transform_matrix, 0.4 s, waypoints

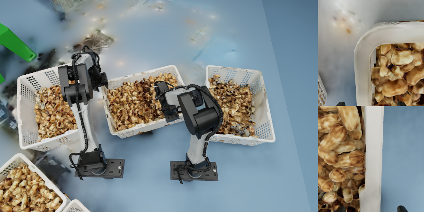R 282 -110 181, 13 -14 -98, -94 -34 -8, 49. L 441 280 183, 2 -11 -99, 32 -94 11, 49. Camera -162 -36 1075, 49 -1 -87, 3 -100 2
right matrix: 0.318 -0.939 0.134 0.282 -0.932 -0.335 -0.141 -0.110 0.177 -0.080 -0.981 0.181; gripper: 0.049
left matrix: 0.946 0.325 0.015 0.441 0.324 -0.939 -0.113 0.280 -0.023 0.112 -0.993 0.183; gripper: 0.049

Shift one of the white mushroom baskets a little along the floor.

right matrix: 0.314 -0.937 0.153 0.283 -0.933 -0.334 -0.134 -0.109 0.176 -0.101 -0.979 0.147; gripper: 0.048
left matrix: 0.948 0.317 0.013 0.437 0.316 -0.942 -0.113 0.281 -0.023 0.112 -0.993 0.142
